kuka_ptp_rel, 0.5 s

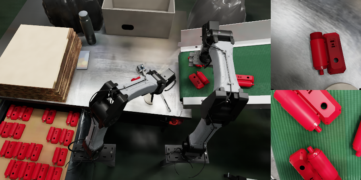R joints -5 105 110 -81 12 3, 380 -299 239, 22 -23 -95, -19 -96 19, 91. L joints -49 115 87 -55 -38 -75, 342 -7 107, 53 32 -78, 48 -88 -4, 95. Camera -106 30 889, 47 0 -88, 1 -100 1

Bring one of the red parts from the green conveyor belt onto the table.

R: PTP_REL {A1 -8.35, A2 1.09, A3 4.15, A4 1.16, A5 1.19, A6 0.26}
R: GRIP(92.2)
L: PTP_REL {A1 -1.96, A2 8.32, A3 7.78, A4 -2.83, A5 -2.08, A6 -6.47}
